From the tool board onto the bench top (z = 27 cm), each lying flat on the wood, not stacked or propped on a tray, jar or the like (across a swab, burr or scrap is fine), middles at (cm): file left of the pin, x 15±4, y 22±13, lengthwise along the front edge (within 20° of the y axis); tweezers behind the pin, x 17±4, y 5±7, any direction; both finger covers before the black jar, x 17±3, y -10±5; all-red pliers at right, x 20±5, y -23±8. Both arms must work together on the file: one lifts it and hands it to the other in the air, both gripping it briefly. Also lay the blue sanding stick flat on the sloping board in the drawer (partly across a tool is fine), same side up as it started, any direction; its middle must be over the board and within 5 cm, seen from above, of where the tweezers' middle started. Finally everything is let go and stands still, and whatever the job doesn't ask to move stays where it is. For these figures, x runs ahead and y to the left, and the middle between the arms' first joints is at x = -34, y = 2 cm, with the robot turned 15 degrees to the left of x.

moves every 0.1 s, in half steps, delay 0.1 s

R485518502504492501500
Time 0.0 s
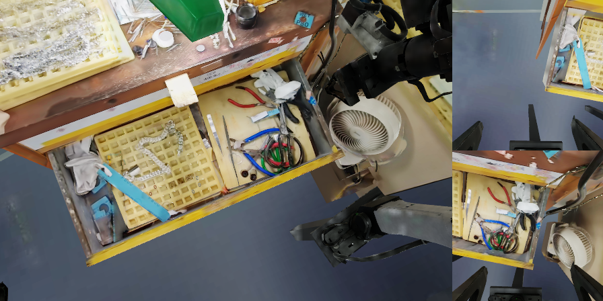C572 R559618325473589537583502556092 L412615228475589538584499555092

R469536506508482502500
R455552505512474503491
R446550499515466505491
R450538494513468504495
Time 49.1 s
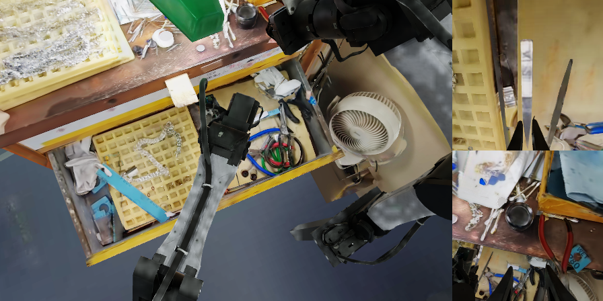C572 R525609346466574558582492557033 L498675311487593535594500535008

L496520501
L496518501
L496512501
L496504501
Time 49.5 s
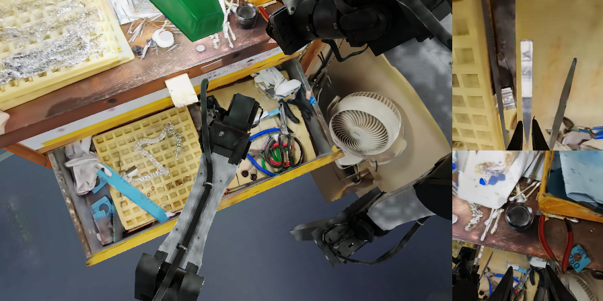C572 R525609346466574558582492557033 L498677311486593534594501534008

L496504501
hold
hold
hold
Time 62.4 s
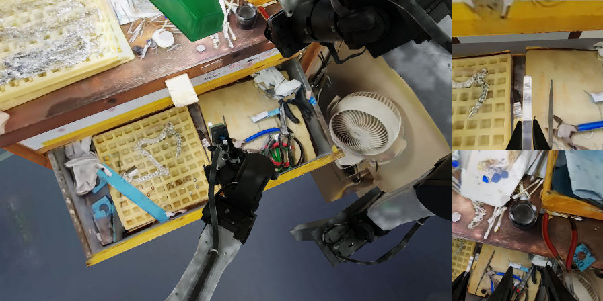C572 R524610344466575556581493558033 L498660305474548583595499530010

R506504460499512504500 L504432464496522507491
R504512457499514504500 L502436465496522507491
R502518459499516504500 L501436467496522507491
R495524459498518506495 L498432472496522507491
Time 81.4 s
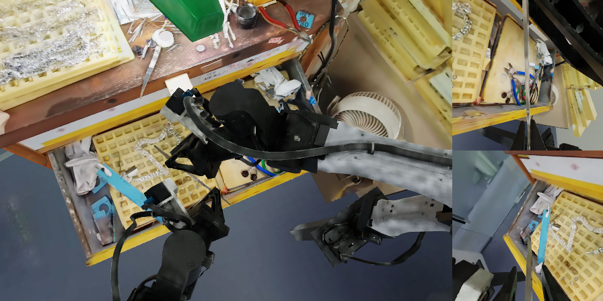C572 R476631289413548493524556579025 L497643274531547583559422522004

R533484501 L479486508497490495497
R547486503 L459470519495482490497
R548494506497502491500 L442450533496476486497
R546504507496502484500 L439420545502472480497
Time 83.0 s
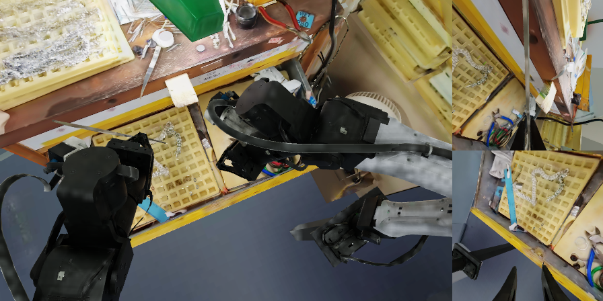C572 R502637290439579502555541573025 L464618296501555584519418553004

R528566519501514467500 L445460553499466483497
R531584515499514462500 L442466556497464480497
R536598513496516457500 L436470560497460480497
R531590507497514462500 L447476551501466484497
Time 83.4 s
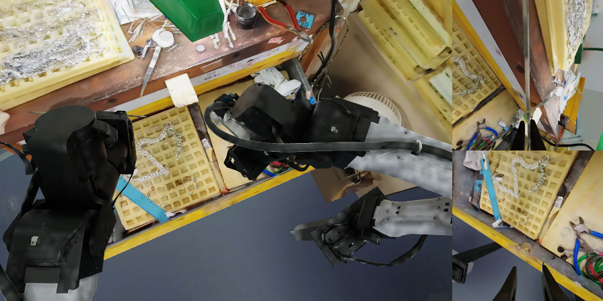C572 R506644292451587507565531569025 L456613305492558581504419558004

R536598504495514459500 L453490547501466484497
R540604506497516455500 L455496545497464482497
R538594505495514459500 L461496539500470485497
R539600503496514457500 L465510535500470487497
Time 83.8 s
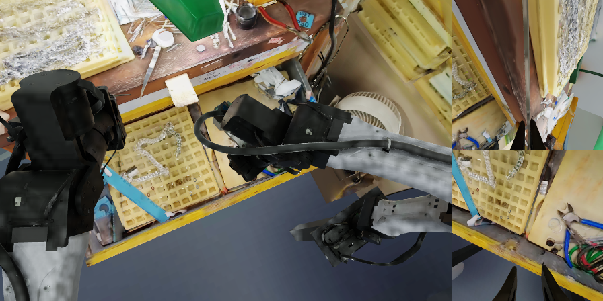C572 R509655293466594509573520565025 L450612312485561578490421560004

R539598503496516457500 L471520529499472489497
R535590500495514461500 L476516526501476490497
R535588502496512463500 L479524521500482494497
R531578501497510468500 L482522518501488496497
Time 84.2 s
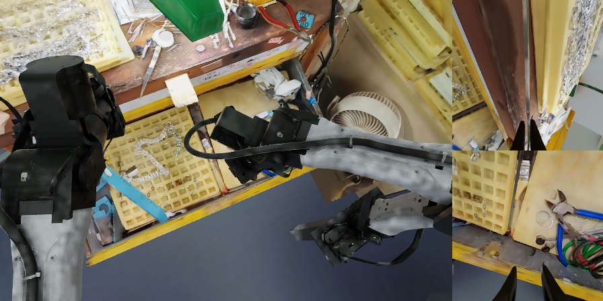C572 R512665294480597510579510560025 L448615316481563576481422560004

R530578498497510468500 L483522516501490498497
R528568498496508470500 L483526514499492498497
R526560497497506476500 L485532508496492499497
R523554499497506480500 L487528509496492499497
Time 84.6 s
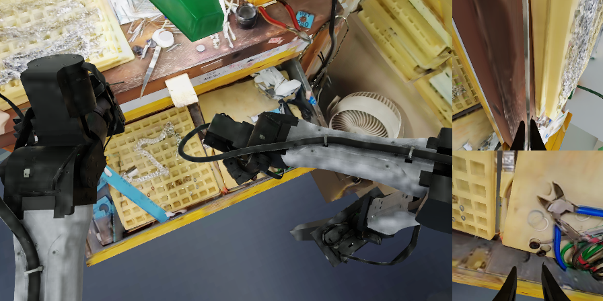C572 R513671295489599510582504558025 L447615317480561577480421558004

R522550496499504483500 L490526505496494499497
R520552497498504485500 L490520505496494499497
R520552497496502484500 L490520505496494499497
R520552495496502484500 L490518505496494499497
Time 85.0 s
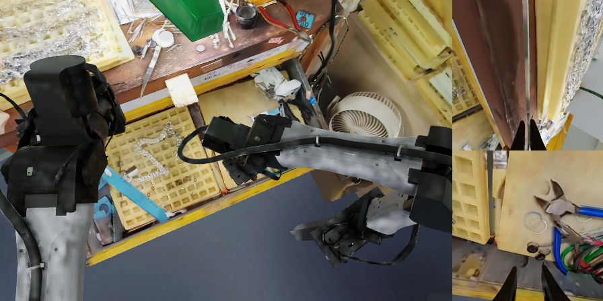C572 R513674295491599510582502557025 L447616317480561577479421558004

R520550495496502484500 L491516503496494499497
R522542496498502485500 L493510502
R520538495498502487500 L496500501
R520534495498502487500 L498492501
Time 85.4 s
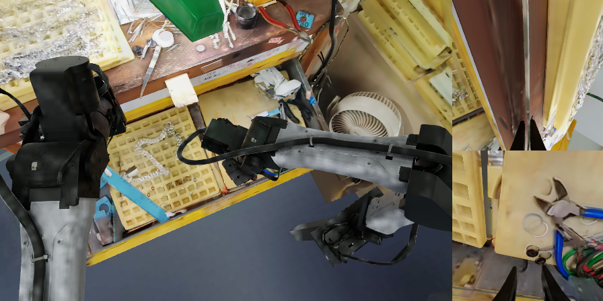C572 R513676295492599510582501557025 L446619318479563575478422559004

R520534495498502487500 L499492502
R520532495498502487500 L499492502
R520532495498502487500 L500494500
R516526496497502489500 L500496500
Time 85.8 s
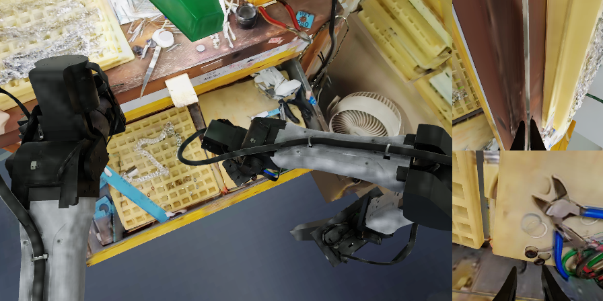C572 R515679295495599510583499556025 L446619318478563575477422559004

R509516497498502493500
R505506497 L500496500
R504502499 L502496501
hold
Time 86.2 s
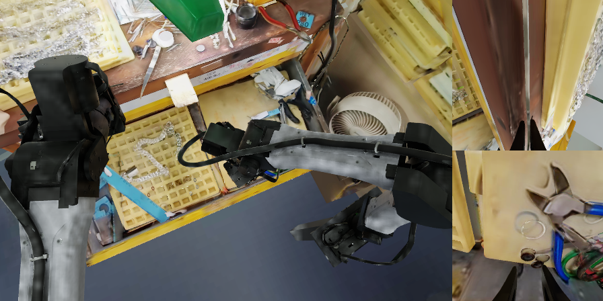C572 R515680295498600509583497555025 L446619318478563575477422559004

hold
hold
hold
R501510498 L499496502500500500514
R500516500 L498492506500500500514
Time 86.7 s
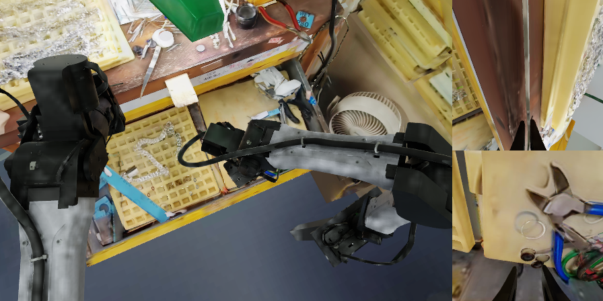C572 R516681295498600509583497555025 L446618318478563575477422558007

R500516500 L498494506500500500510
R496514501 L499502504
R493512502 L499508502
R493514502 L499508502
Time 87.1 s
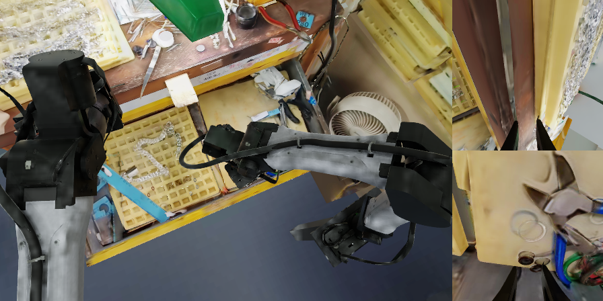C572 R516683295499600508583496555025 L446616318478562575477422558017

R493514502 L499508502
R493516502 L500504500
R494510500 L498502499
R496504501
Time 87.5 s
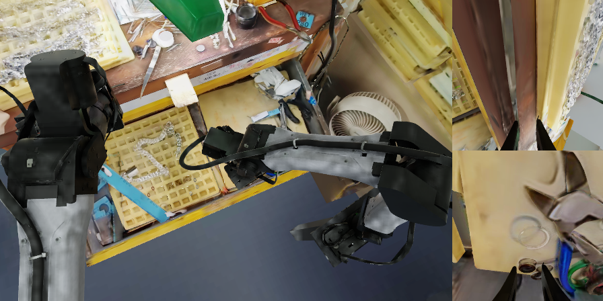C572 R516686295499600508583496555025 L446617319478562575477422558017

R495500503
R493500502
R493498502
R493498502
R493498502
R493498502
R493498502
R493498502
R494498500
R496498501
R496498501
hold
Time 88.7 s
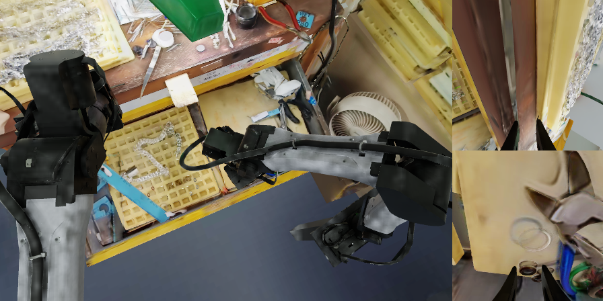C572 R516686295499600509583496555025 L445617319478562575477422558017

hold
R498500499499500502482 L502502499
R498500499499500502482 L503500497
R501500498500500500489 L504498495
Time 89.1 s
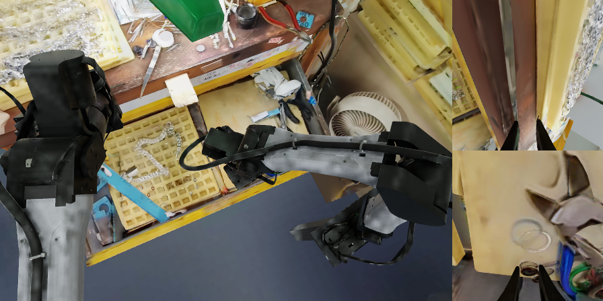C572 R516686295498600509583496555018 L445617319478562575477422558017

R501500498500500500491 L504494493
R501496498499500502491 L506490487
R501494498499500502492 L507486483
R496484499501500504490 L509480476
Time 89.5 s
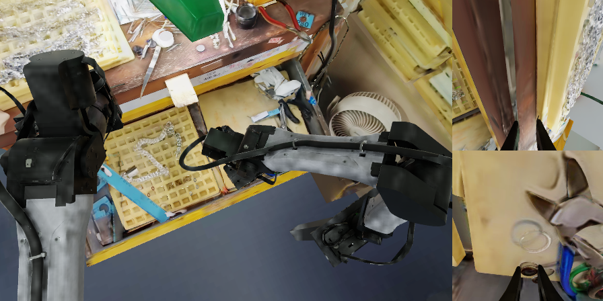C572 R515686295498600510583496555017 L445617319478562575477422558017

R494474500502500509490 L512474468
R491458502504500514490 L514468458
R489446503505500518490 L515454456
R494448500504500516490 L513452462506500500500
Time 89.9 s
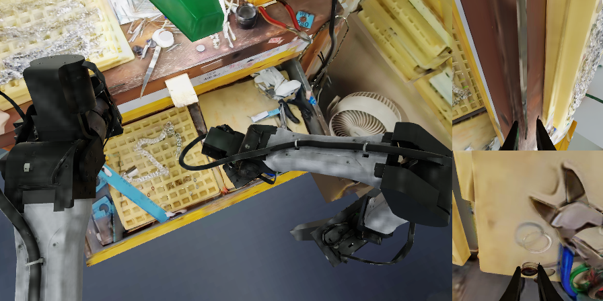C572 R514683296494599512583499555016 L446618315478565573477424561017

R499454496503500509490 L512450466508500500500
R505460491 L513454469508500500500
R505460489 L515458469506500500500
R504458493 L517458472506500500500
